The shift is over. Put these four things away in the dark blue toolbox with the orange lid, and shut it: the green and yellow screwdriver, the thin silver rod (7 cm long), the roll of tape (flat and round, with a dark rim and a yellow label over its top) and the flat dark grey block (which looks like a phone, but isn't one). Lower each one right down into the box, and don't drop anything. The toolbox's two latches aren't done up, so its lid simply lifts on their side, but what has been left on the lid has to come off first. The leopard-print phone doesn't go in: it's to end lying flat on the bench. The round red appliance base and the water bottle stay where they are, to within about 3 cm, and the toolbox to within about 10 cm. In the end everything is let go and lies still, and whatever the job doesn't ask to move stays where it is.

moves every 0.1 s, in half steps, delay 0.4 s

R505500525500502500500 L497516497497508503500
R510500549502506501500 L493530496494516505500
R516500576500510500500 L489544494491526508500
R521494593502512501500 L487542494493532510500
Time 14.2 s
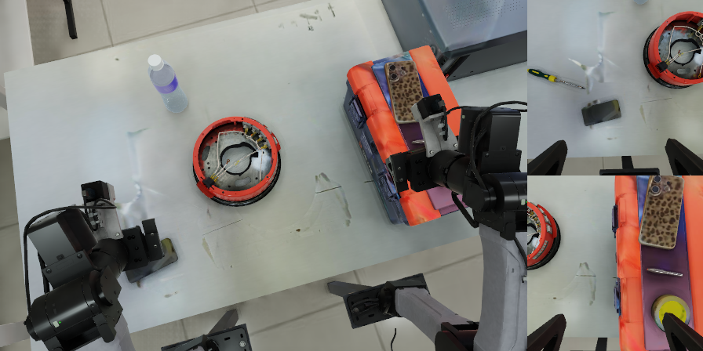C575 R573662301488586549596498527092 L441665266490589543597500522092

R520486595504512501500 L490534497496536511500
R523492591504514501500 L494534500497540510500
R526498590503514499500 L496534499497542510500
R528504584503516499500 L496534499498540508500
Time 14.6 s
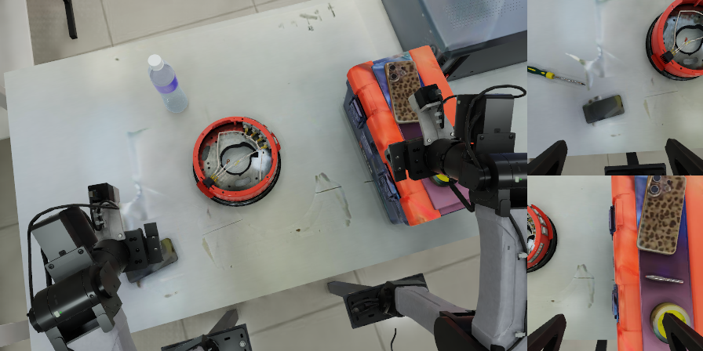C575 R574664308489588546597499526092 L439671265491592538599502517092

R529510587503516499500 L496536499498542508500
R530514585502516501500 L496536499498542508500
R530514585502516501500 L498536499498542506500
R532518586503516499500 L498542499496544505500
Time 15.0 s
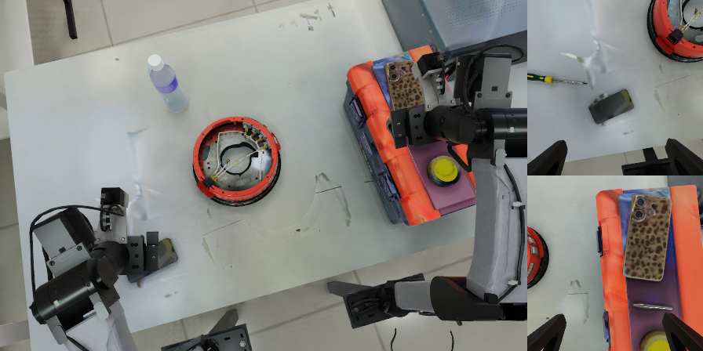C575 R576665322491589545598499521092 L437678263493594534600507501092

R530524585501516498500 L496548499494546505500
R527520567501514498500 L497542501495540503500
R525524558500512500500 L496548501494544500500
R525528548500510500500 L494554498494550500500
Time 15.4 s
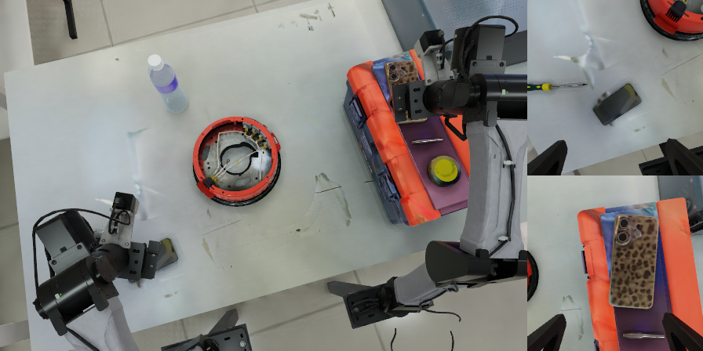C575 R580668335493590544599500516092 L436684262495595531598510483092

R519526538502508501500 L495564494490554499500
R516524530503506499500 L497568495490558499500
R512514523503506499500 L497568495490560497500
R510514516 L495568494490560497500
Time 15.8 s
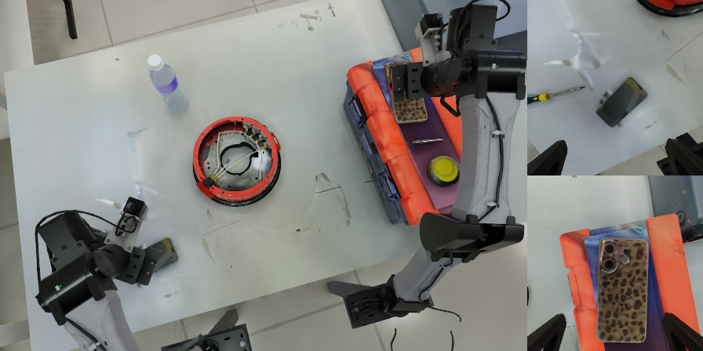C575 R582673345496590544599499511092 L434691261498596526593511465092

R509516511 L496568492491560495500
R509514511 L499568491492560493500
R510514509 L502546494495544494500
R510514509 L504542493495542494500
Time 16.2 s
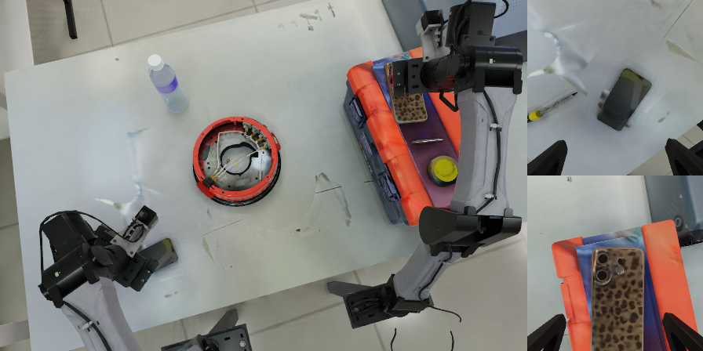C575 R584675348496589545600499510092 L432702259503598519581508442092

R508514509 L504540493496538492500
R508516509 L507540490494534492500
R508514509 L508540488495528490500
R508516509 L510532488494524492500
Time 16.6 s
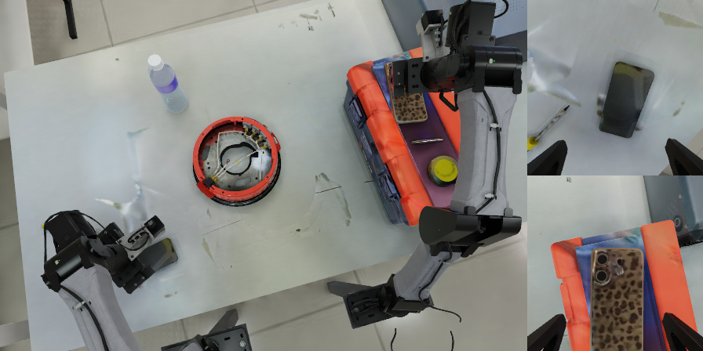C575 R584675349497589545600499510092 L430711259508599513565505424092

R508516509 L509528490496520492500
R508516509 L510528488494518492500
R508516509 L511526487494512492500
R508516509 L512526487495508490500
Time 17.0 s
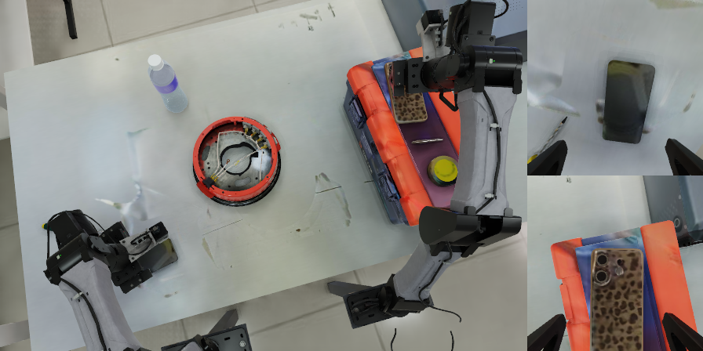C575 R584675349497589545600499510092 L429717259510599510553503416092

R508516509 L512526487494506492500
R508516509 L512522487494504492500
R508516509 L514516488494504492500
R508514507 L514512488496502492500
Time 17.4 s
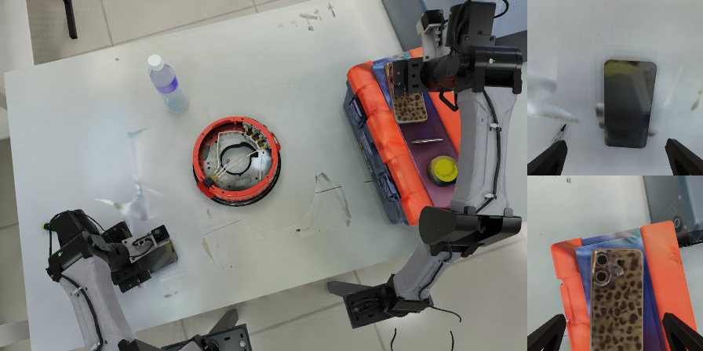C575 R584675349497589545600499510092 L428720259511599509548503412092

R507512504 L515510486494502492500
R506506502 L515508486495502490500
L515506486494502492500
L515506486494502492500
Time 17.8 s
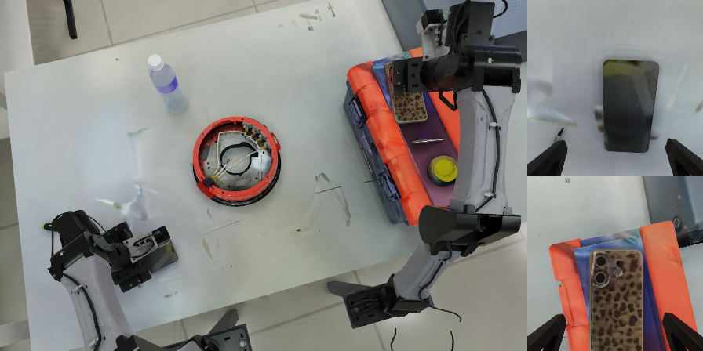C575 R584675349497589545600499509092 L428722259511599509547503412092

L515506486494502492500
L514506488494502492500
L515506486494502492500
L514506488494502492500
L514506488494502492500
L514506488494502492500
L514506488496502492500
L514504488496502492500
L514504488496502492500
L514504490496502492500
L514504490496500492500
R499516497494500500500 L516518488496500492500
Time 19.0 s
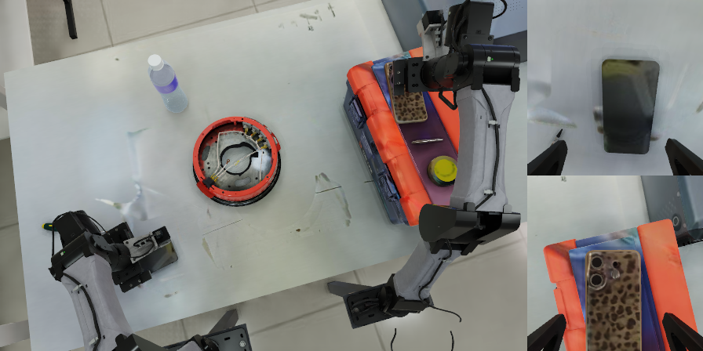C575 R585677350498590544600499508092 L428723259511599508546502411092

R499532496487500502500 L519532487496500492500
R499546496483498501500 L518534489496502492500
R499546491483498501500 L512526495
R498536487485498501500 L508516502
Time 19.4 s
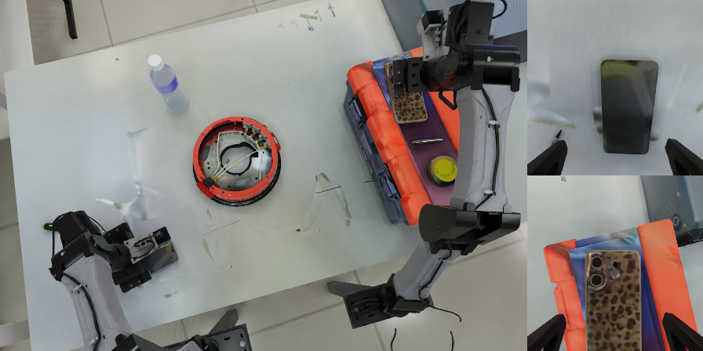C575 R585677350498590544600499508092 L428723259512599508546502411092

R497520482489498501500 L506510502
R499520485491498501500 L508506501
R498522487493498502500 L509504499
R497520489 L509504499
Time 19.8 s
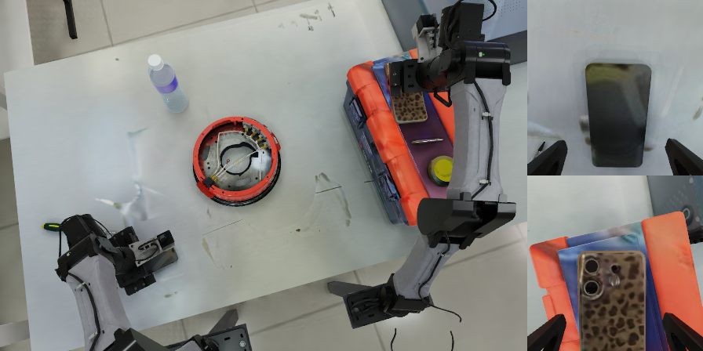C575 R585683351497592539600500508092 L430727257514599506546499411092

R496512492 L509504497
R495498496 L509504499
R497498495 L509504499
R497504495 L509504497
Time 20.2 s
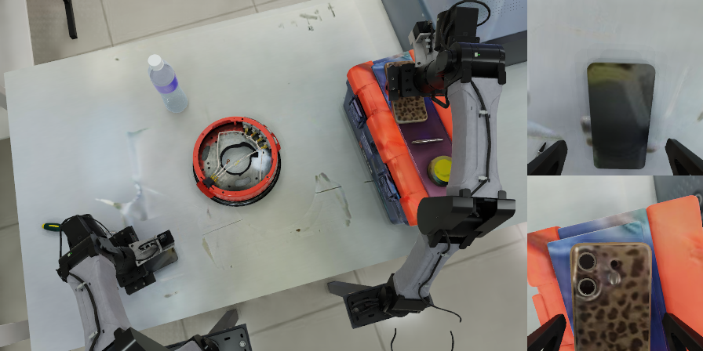C575 R585688350497594534600500507092 L429728257513599506546500411092

R498504493 L509504497
R498504493 L509504497
R498504493 L511504499
R499504491 L511504499
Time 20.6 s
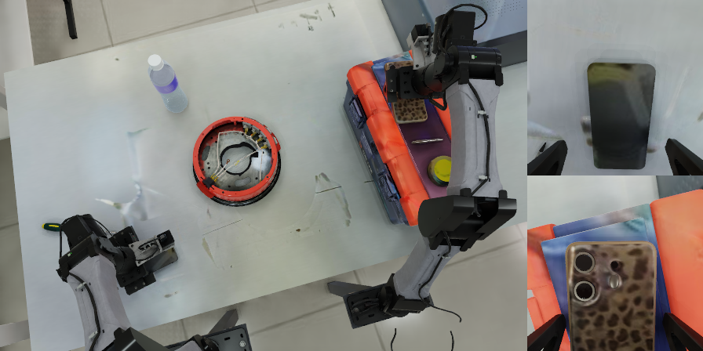C575 R585689350497594535600501507092 L429728257513599506546500411092

R499504491 L509502499
R499504491 L507502498
R499504491 L509502499
R499504491 L509502499
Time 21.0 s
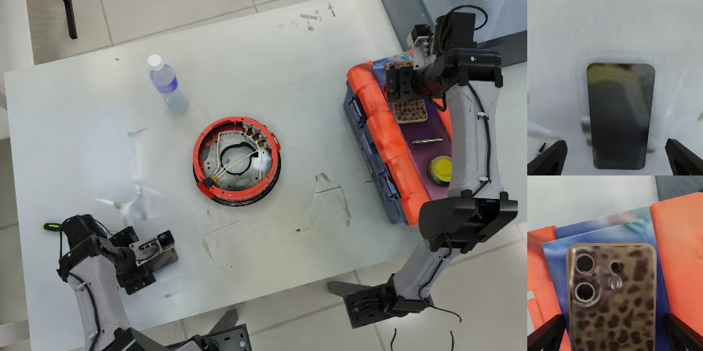C575 R585689350497593536600501507092 L430728257513599506546500411092

R499504491 L509502499
R499504491 L509502499
R499504491 L509502499
R499504491 L509502499
R499504491 L507502498
R499504491 L507502498
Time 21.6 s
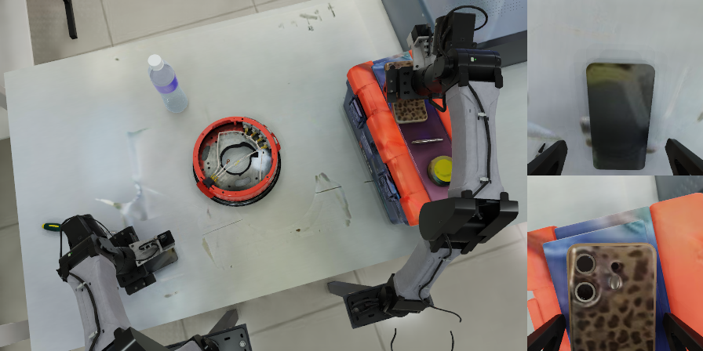C575 R585689350497593537600501507092 L430728257513599506546499411092

R499504491 L505502497
R499504491 L504500499
R499504491
R499504491
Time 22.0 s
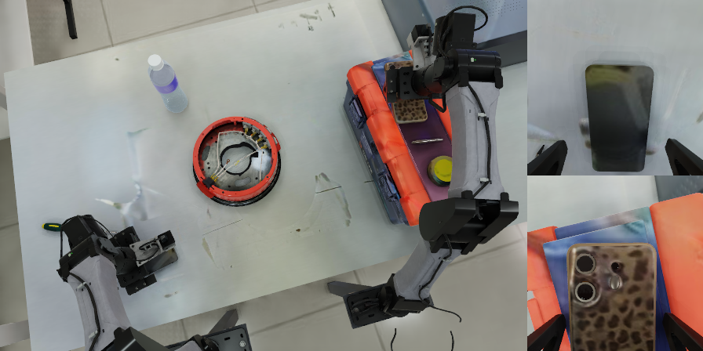C575 R585689350497593537600501507092 L430728257514599506546499411092

R499504491496498499460
R498502493496498499460
R499504496496500499460
R499504496496500499460
R499502496496500499460
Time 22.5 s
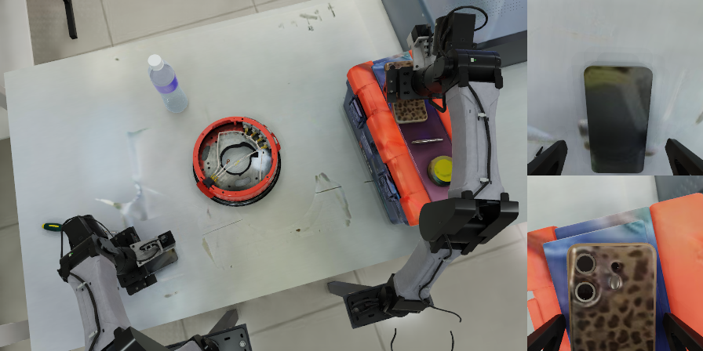C575 R585689350496593537600501508083 L430728257514599506546499411092

R499472496500500500490 L501514498
R497442497504500499490 L501528498
R497440497 L501528498
R472430502513498500490 L499526504
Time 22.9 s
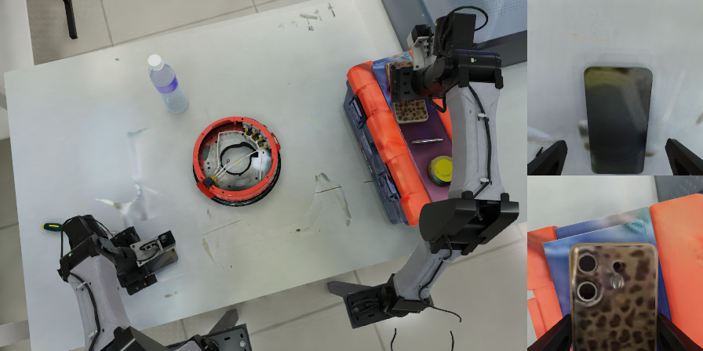C575 R585689350497593537600501508074 L430728257515599506546499411092

R447426502517496499490 L495520509505500504500
R427418504520496498490 L495522509505500504500
R430418509523496501490 L496518507
R425424510524500503490 L493516508
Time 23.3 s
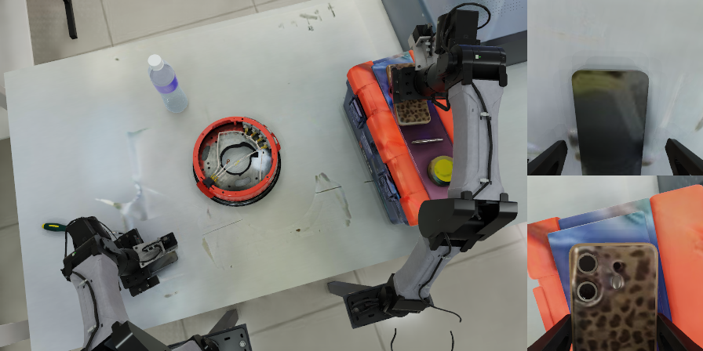C575 R585686347496594533600501508074 L431732255517599504546496411092

R425440504520502502490 L493512508
R416438500520504502490 L496512507
R424438503522502503490 L496510505
R421444504522502505490 L496506505
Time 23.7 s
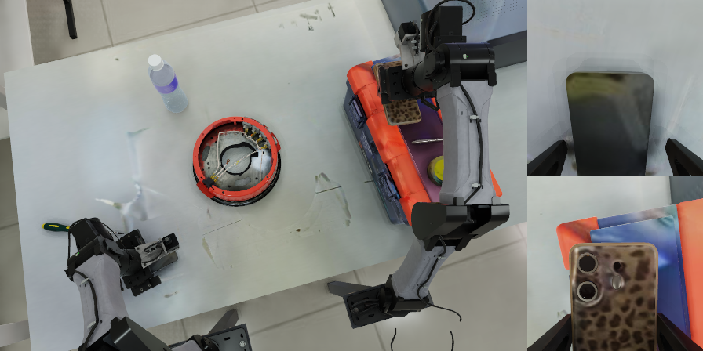C575 R576682346496594533599500513074 L431734256516599505546497411092

R424448507522504505490 L496504505
R416454507522506505490 L497504503
R426456508521504507490 L499504504
R426472514519504506490 L499504504
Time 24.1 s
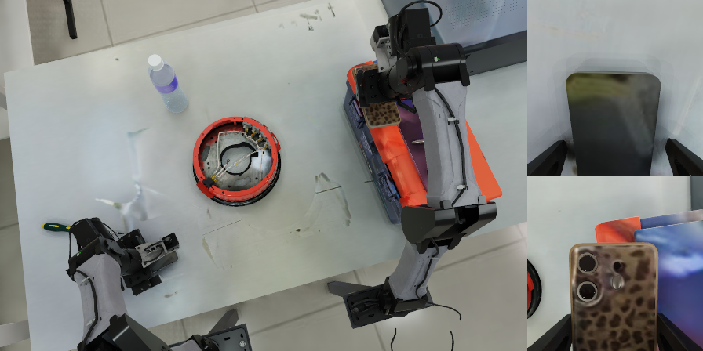C575 R564682344495595532599499516074 L431735256516599505546497411092

R430488522517506505490 L497504503
R422502528515504505490 L499502504
R428500534517504505490 L497502503
R438522537517502507490 L499502504
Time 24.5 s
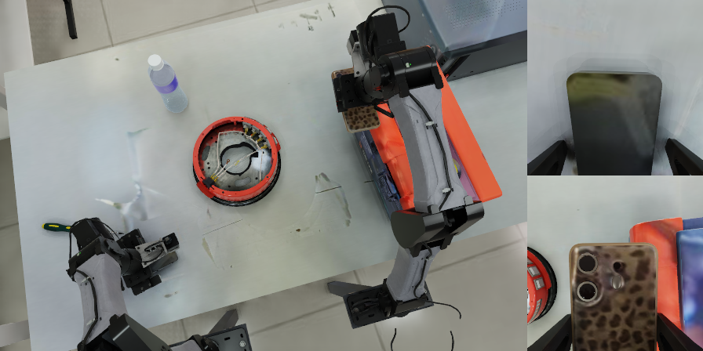C575 R552682342495594532598499518074 L431736256516599506546498411092

R452536539518504508490 L499504504
R456546540519504506490 L499502504
R457510543527504508490 L499502504
R455496551532502512490 L499502504
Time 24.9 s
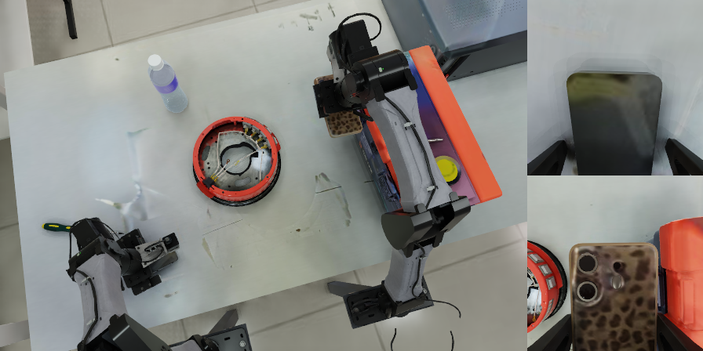C575 R544687340495595530598499520074 L431736256516599506546498411092

R459504550532500512490 L499502504
R465520545530500512490 L499502504
R465502543530500512490 L497502503
R461494549532498512490 L499502504
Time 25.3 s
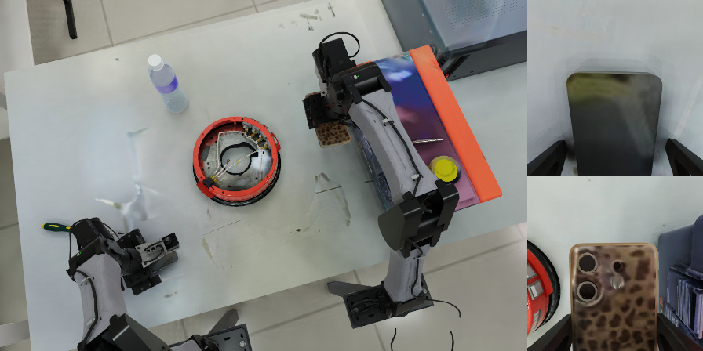C575 R541702340497597523598498521074 L431736256516599506546498411092

R460494554535496515490
R461514550531496514490
R463498545529496514490
R460496552529494514490
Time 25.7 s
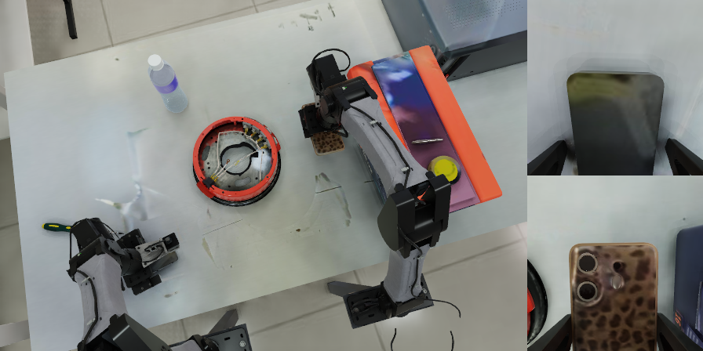C575 R540716339498598521598497521074 L431736256515599506546498411092

R459498556529494514490
R461510550525494512490
R463502545524494512490
R463504545522494511490
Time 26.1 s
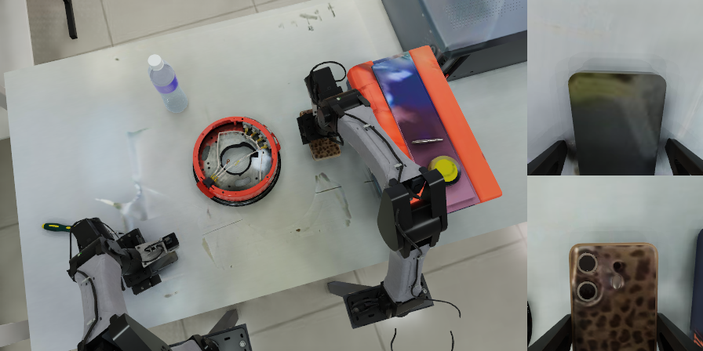C575 R540725339498597523598497521074 L431736256515599506546499411092

R463502545520494510490
R463504545520494510490
R464502541518496510490
R464498539518496510490
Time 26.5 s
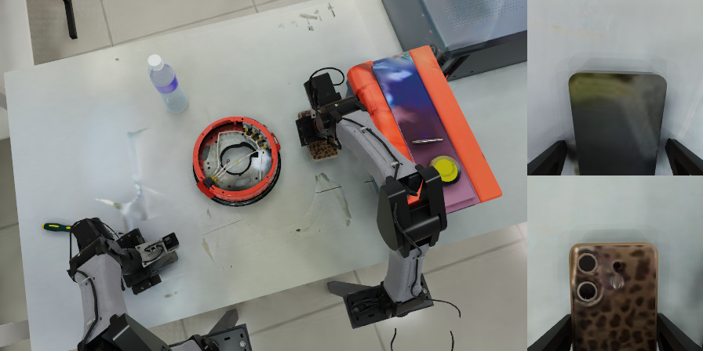C575 R539730340496597526597498522074 L431736256515599507546499411092

R465498537518496510490
R466502533516496509490
R469506530512496508490
R471510526510496507490
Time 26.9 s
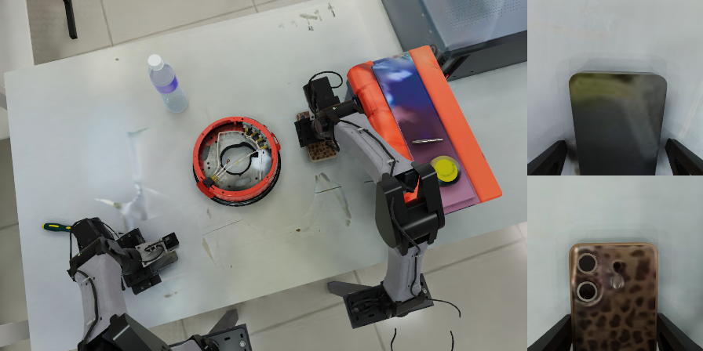C575 R539734341496596527597498523074 L431736257515599507546499411092

R471508524508496507490
R472508521508496507490
R473506519506496506490
R474506517506496506490
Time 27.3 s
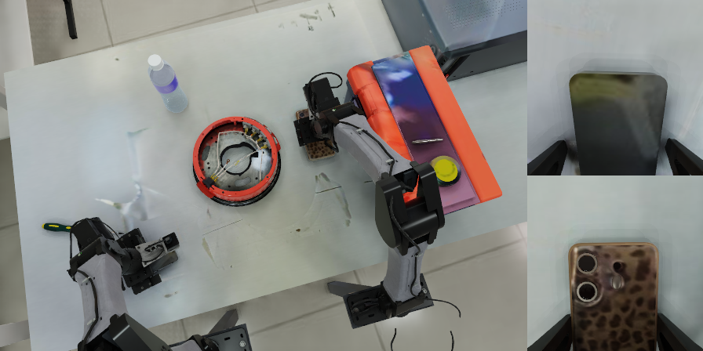C575 R538735343495595531597498523074 L431736257515599507545499411092

R474504515505496504490
R474504515505496504490
R474504515505496506490
R474504515505496506490
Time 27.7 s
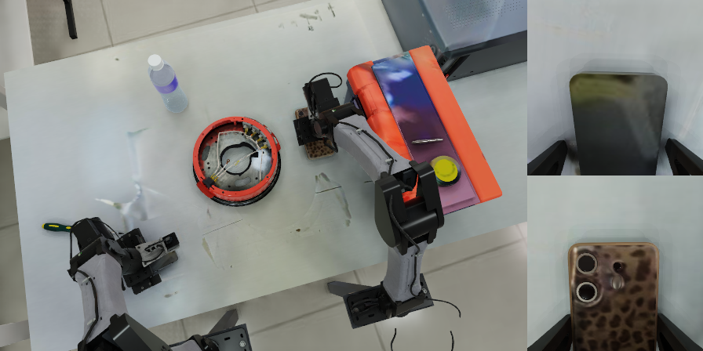C575 R538735344494595532597499523074 L431736257515599507545499411092

R474504515505496506490
R476504516505496504490
R476504516505496504490
R477504514505496504490
R477502514505496504490
R477502514505496504490
R477502514505496504490
R477502514505496504490
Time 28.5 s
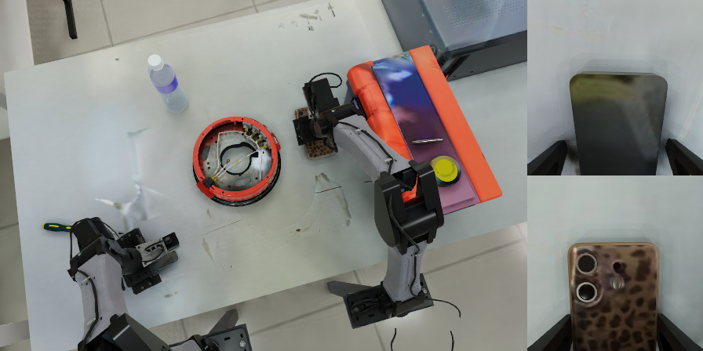C575 R538736344494594532597499523074 L431736257515599507545499411092

R477504514505496504490
R479502512503496503490
R484502510
R487502508
R489504509
R489502507
R489502507
R489502507
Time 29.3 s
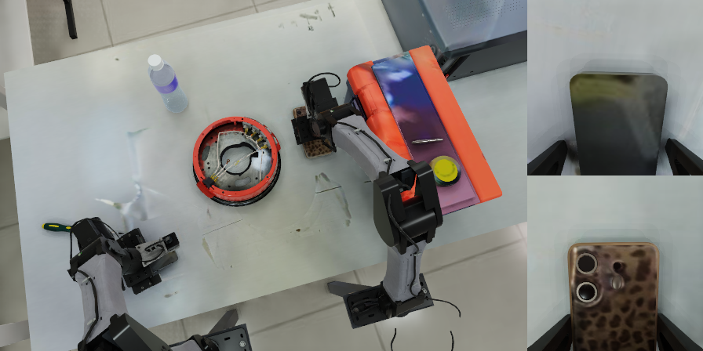C575 R537736345493594533597499524074 L431736257515599507545499411092

R489502507
R489502507
R489502507
R489502507
R492502506
R495502503
R497502503
R497502503
R497502501
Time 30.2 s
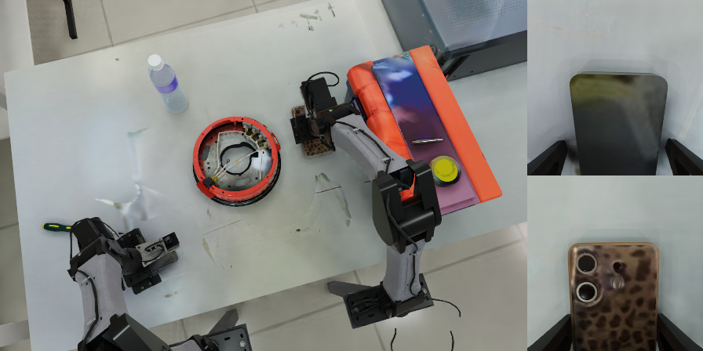C575 R536736345492594534597500524074 L431736257515599507545499411092

R497502501
R497502501
R497502501
R497502501
R497502501
R497502501
R497502501
R497502501502500501519 L501500498500500500460
R497502501502500501519 L500500500500500500460
R497502501500500500517 L499500497500500500460
R502504494 L498500499500500500460
R506502494 L498500499500502500460
R506502494 L498500499500502500460
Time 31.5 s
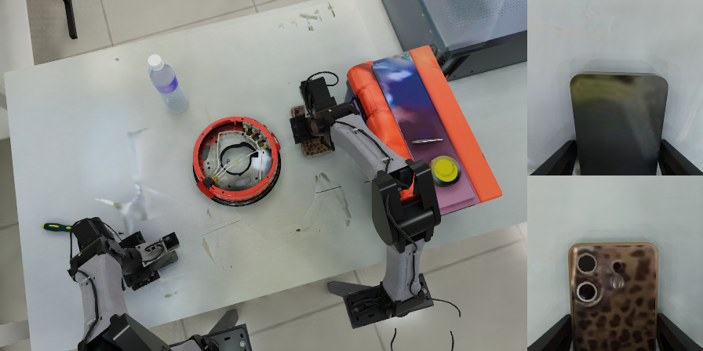C575 R535736346492594534597500525083 L431736257515599507546499411069

R506474494 L501470498
R506444494 L501440498
R498402493504502501500 L538418499499488502490
R490360499511502504500 L572400506501476504490
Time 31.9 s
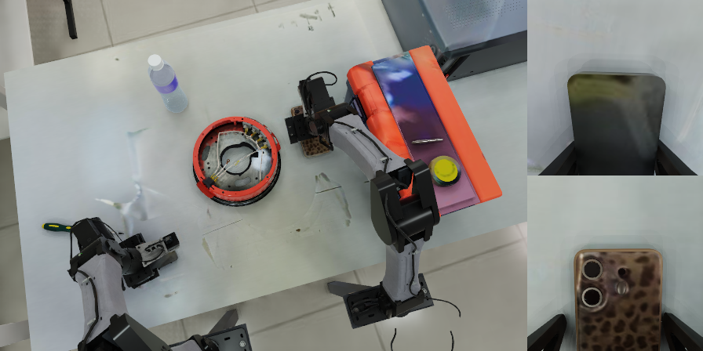C575 R534736346491593535597500525091 L431736257515599507546499411064

R486344498515502505500 L589408511504470508490
R494356500517504505500 L562438503503472505490
R500350500519506506500 L556466490497466501490
R503354497517508505500 L562476490496464501490
